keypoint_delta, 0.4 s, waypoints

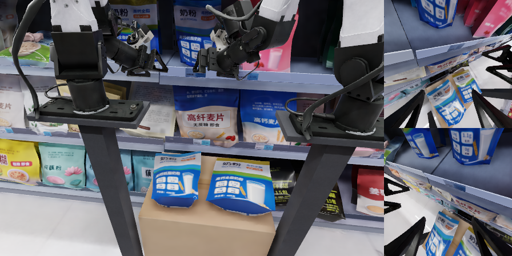R 52 225 656, -46 57 69, 89 25 38, 83. L -113 229 661, 66 58 47, 73 -39 -56, 83. Camera 282, 1 56 83, 100 -1 0

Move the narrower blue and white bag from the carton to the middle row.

R483590486479517429464574395 L482594489501516440497557411
